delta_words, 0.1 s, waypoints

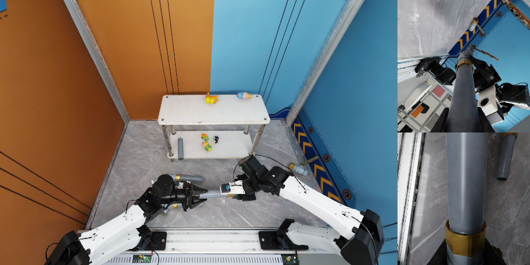R 148 747 287, -46 88 11, -13 -19 97, 41. L 17 713 263, 96 25 13, 11 -75 66, 34. Camera 893, -1 76 65, 100 1 0

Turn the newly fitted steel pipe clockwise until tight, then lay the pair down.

R left 7 up 5 away 1 tipleft 1 close 41 L away 1 tipaway 28 cw 7 tipleft 4 close 5
